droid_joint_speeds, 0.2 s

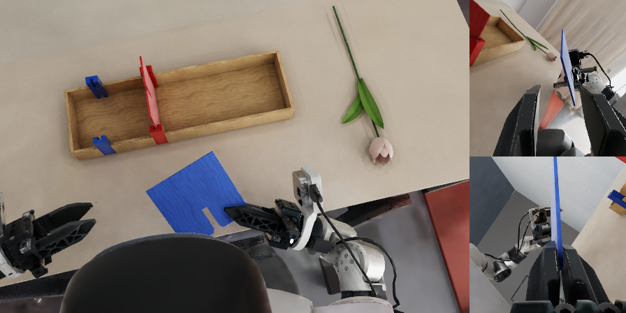R joints 16 -11 -9 -20 53 50 67, 163 -41 104, 32 90 31, 57 8 -82, 3. L joints 26 70 14 -15 -81 20 -66, 177 151 138, 35 -94 -3, -72 -29 62, 31. Camera 70 -32 682, 28 -4 -96, -14 -99 0

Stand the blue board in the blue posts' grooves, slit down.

[-0.10, 0.02, 0.09, -0.02, -0.06, -0.02, -0.03, 1.00, -0.02, -0.04, -0.07, -0.06, -0.06, 0.04, 0.03, 0.60]
